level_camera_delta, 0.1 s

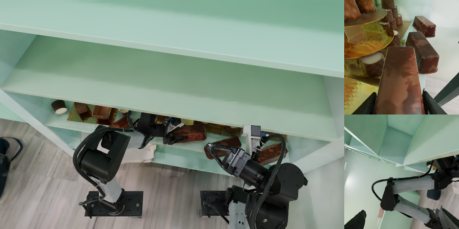R 114 539 193, -83 0 56, 19 94 29, 91. L 64 833 371, 94 33 9, 10 -1 -100, 56. Camera 917, 1 88 48, 100 -2 0

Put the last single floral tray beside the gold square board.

R500500500500500500501 L493526491498504501498
